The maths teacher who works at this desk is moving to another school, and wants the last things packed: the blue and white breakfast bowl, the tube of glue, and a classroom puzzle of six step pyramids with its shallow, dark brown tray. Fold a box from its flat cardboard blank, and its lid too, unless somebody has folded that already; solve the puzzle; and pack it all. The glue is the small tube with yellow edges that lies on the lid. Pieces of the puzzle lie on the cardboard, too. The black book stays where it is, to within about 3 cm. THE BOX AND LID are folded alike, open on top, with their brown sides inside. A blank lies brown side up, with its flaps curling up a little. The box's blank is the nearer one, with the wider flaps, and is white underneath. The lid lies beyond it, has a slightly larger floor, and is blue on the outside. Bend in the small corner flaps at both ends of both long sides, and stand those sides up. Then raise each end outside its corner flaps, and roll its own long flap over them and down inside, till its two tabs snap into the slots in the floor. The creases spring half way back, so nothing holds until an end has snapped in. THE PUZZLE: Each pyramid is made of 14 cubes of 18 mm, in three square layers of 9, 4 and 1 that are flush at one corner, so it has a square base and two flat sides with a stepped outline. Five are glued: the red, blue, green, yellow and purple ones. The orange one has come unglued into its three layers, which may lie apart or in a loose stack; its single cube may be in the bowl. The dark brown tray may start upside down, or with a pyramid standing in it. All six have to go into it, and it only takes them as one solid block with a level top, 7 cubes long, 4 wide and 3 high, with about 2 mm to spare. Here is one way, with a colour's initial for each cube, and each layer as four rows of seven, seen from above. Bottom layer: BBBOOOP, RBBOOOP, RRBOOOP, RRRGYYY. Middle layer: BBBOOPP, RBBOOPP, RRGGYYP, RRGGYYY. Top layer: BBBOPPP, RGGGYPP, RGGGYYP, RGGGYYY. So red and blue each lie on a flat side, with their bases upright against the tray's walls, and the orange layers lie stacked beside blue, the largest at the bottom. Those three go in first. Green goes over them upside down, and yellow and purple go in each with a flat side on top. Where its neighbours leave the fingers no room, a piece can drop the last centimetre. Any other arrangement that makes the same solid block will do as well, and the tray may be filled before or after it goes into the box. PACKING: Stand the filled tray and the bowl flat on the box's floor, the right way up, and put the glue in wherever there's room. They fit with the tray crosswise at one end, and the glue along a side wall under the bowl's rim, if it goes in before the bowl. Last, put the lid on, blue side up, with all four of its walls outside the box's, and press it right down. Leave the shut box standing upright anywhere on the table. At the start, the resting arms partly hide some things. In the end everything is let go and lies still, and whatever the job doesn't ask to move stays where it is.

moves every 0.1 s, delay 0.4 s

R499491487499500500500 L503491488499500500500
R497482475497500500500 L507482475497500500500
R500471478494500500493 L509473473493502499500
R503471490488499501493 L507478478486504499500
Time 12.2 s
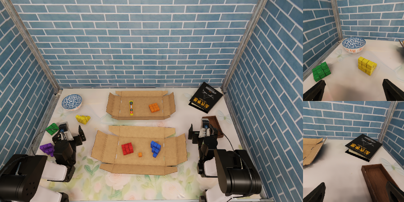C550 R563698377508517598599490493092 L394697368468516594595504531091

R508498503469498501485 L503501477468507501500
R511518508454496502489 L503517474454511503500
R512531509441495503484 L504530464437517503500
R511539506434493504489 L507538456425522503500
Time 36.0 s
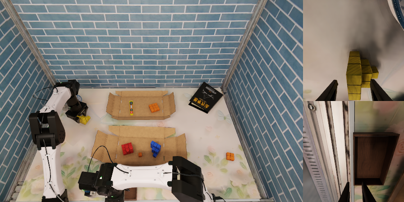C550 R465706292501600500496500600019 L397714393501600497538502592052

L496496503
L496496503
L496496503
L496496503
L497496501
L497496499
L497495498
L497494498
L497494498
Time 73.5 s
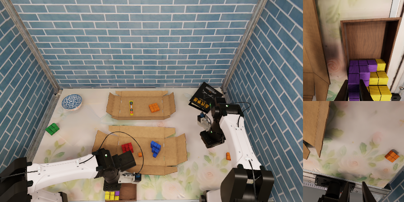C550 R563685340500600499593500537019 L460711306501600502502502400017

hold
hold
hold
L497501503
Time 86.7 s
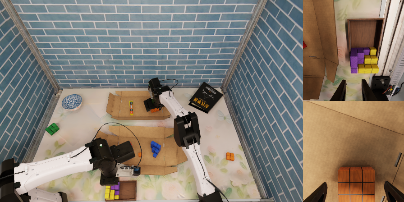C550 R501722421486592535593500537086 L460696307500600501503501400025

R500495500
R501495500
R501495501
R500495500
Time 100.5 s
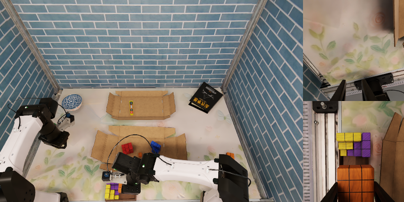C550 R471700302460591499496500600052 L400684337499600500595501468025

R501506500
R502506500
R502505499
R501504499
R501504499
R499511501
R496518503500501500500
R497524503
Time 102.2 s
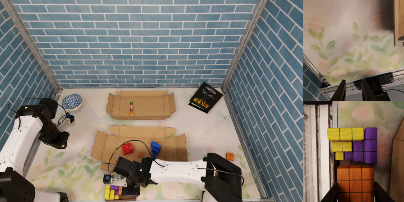C550 R470712302460592498496500600052 L400684336499600500595500468025

R504504500
R504504500
R504504500
R504504500
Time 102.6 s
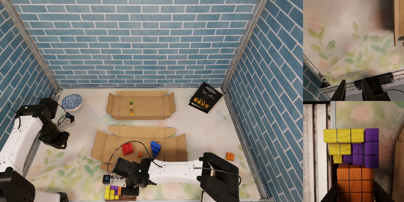C550 R469713303459591499496500600052 L400684336499600500595500468025

R504504500
R504504500
R504504500
R504504500
R504504500
R504504500
R504503501
R503502501
R502501501
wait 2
R502508499
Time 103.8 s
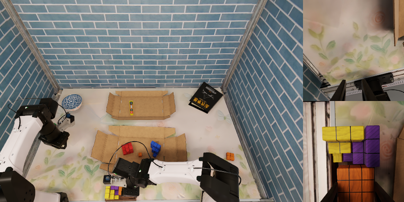C550 R470713303460592499497500600052 L400684336499600500595500468025

R504515497500500498500
R503517498
R499514500
R490501505502500504500
R483492509502500506500
R483490511502500506500
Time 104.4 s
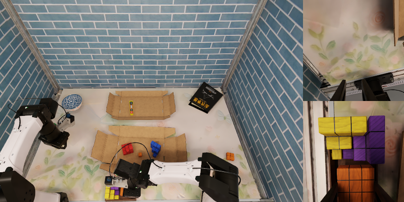C550 R472717302464593498497501600052 L400684336499600500595500468025

R483490511502499505500
R485490509502499505500
R487490507501498504500
R490492503501498503500
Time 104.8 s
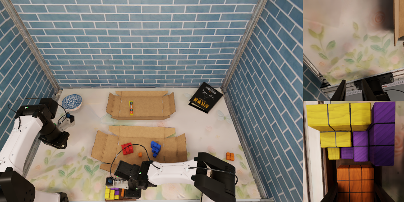C550 R472719303464593498498501600052 L400684336499600500595500468025

R492493501501498503500
R493493500500497503500
R493493500500498502500
R493493501501498502500
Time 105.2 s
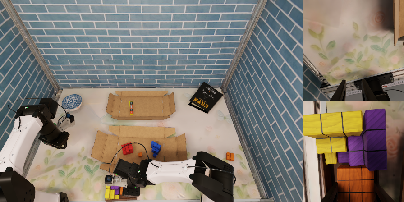C550 R470719304463593499499501600052 L400684336499600500595500468025

R493493500500498502500
R493493501501498503500
R492493501501498503500
R492493501501498503500
R492493501501498503500
R492493502501498503500
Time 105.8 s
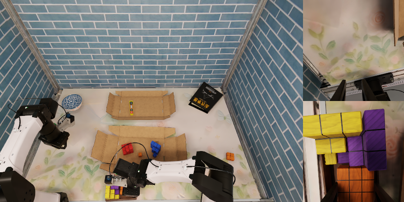C550 R470719304463593499499500600052 L400684336499600500595500468025

R492493501501498503500
R492493501501498503500
R492493501501498503500
R493493502501498503500
R493493502501498503500
R494494501500498503500
R494495501
R494495500
R494495500
R494495500
R494495500
R494495500
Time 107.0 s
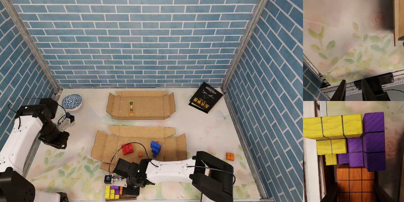C550 R470718304463593499498500600052 L400684336499600500595500468025

R494495500
R496496500
R498498500
R499498500
R499499500
R497497503
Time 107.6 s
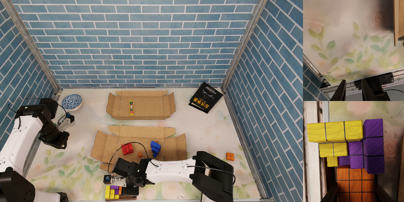C550 R469718304461592498497500600053 L400684336499600500595500468025

R494496506501499502500
R495496506
R496498504
R500501501500500500500
R502503499500501499500
R502503499
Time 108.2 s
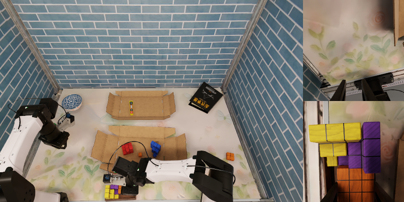C550 R468717305460592498496500600053 L400684336499600500595500468025

R502502500
R502503500
R502503500
R502503500
R502503500
R502503500
R502503500
R502502500
R502502500
R502502500
R502502500
R502503500
R502502500
R502502501
R502502501
R502502501
R502502500
R502502500
R502502501
R502502501
R502502501
R502502501
R502502501
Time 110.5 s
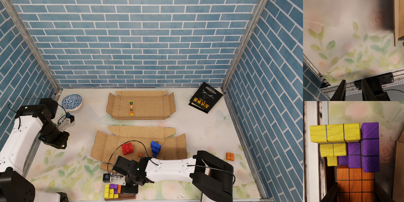C550 R468717305460592498496500600053 L400684336499600500595500468025

R502502500
R502502500500501499514
R502502500500501499509
R502502500500500499505
R502502500
R502502499
R502502499
R502502499
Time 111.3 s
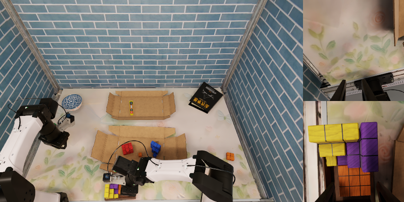C550 R468717306460592499497500600062 L400684336499600500595501468025

R502502499
R502502499
R502502499
R505482498499499500500
R508462498499498501500
R511444497
R509428499500498504500
R513429498499498503500
R520438496498499500500
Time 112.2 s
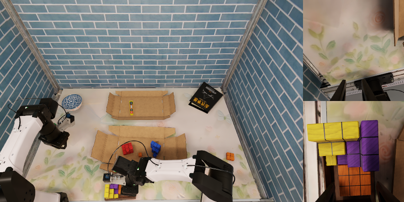C550 R470716305463593498497501600062 L400684336499600500595501468025

R542461498495507495500
R560477501493514492500
R577490507491524491500
R585498510490529491500
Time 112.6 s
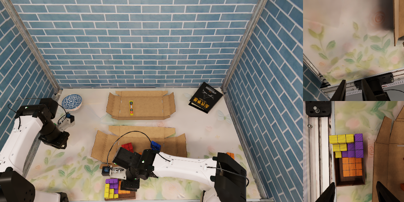C550 R471695307458591500498499600062 L400684336499600500595501468025

R586503510489532492500
R584502510489533493500
R581502509489532494500
R580502508489530494500
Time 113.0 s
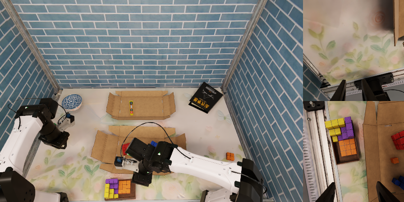C550 R490690311463593503518504598062 L400684336499600500595501468025

R578503506489529494500
R577503505489528495500
R575500507490526495504
R574497511491525496500
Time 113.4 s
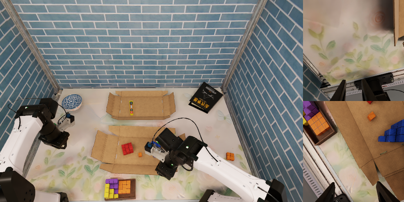C550 R517691320472595510556508583062 L400684336499600500595501468025

R573497511492524496500
R573496514493523495500
R574497516494523495500
R575497519495523494500
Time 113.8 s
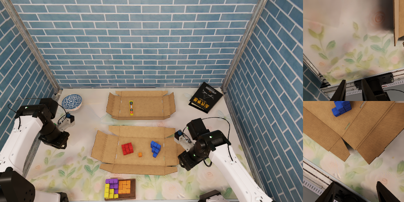C550 R544692327482598510585510552065 L400684336499600500595501468025

R577497520495525493500
R577496522496527493500
R574499520496527493500
R571502518496528493500
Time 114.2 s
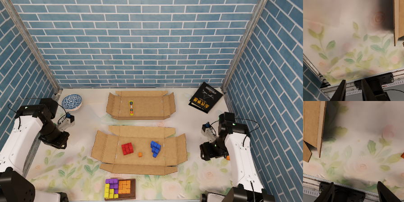C550 R569694334490599507598509519065 L400684336499600500595501468025

R545519508495520496500
R523534499495513498500
R505527495496506499500
R500515496498503500500
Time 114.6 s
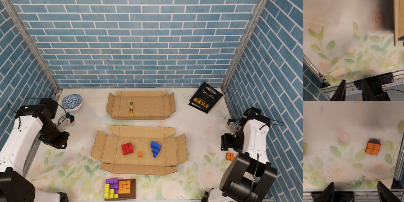C550 R591695341496600503600504492065 L400684336499600500595501468025

R502498502
R501491503501500499500
R499491501
R499491501
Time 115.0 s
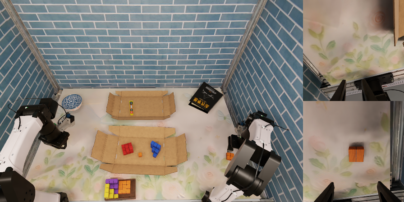C550 R600705341499600498598501478065 L400684336499600500595501468025

R498492500
R498493499
R498493499
R498493499
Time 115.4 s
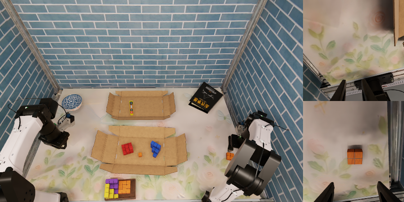C550 R600704342500600500598500478065 L400684336499600500595501468025

R498493499
R498493499
R498493499
R498495499
R498497499
R498497499
R499497500
R499497500
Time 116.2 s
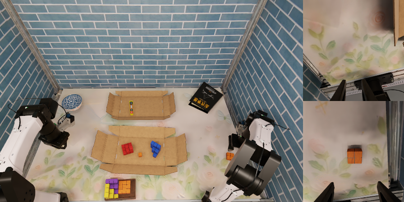C550 R600703342500600499598500478065 L400684336499600500595501468025

R499497500
R499498500
R499498500
R499498500
R499498500
R499498500
R499498500
R499498500
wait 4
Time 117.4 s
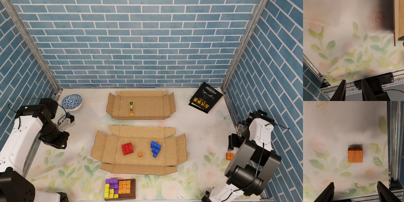C550 R600703342499600499598501478065 L400684336499600500595501468025

R501518499500501500500
R502537498499502500500
R502547498
R502548499
R504542503
R504539503
R503535502
R501534500
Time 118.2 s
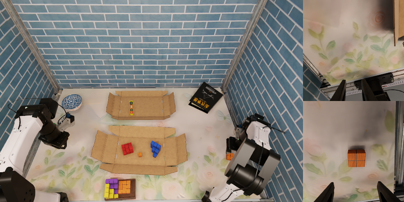C550 R599712341499600498597501477065 L400684336499600500595501468025

R501526499
R500519498
R500509501500500501500
R500504502500499501500
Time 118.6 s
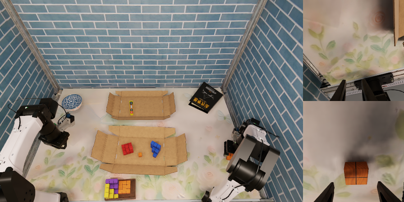C550 R600720342500600499597500477065 L400684336499600500595501468025

R499504501
R499504500
R499504500
R498505499
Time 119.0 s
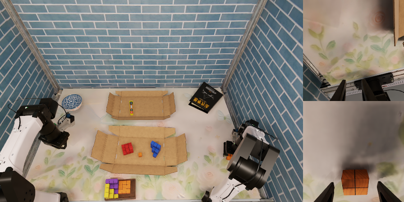C550 R601721343501600500597499477065 L400684336499600500595501468025

R498505499
R498505499
R498505499
R498505499
R498505499
R498505499
R498505499
R499504500
R499502500
hold
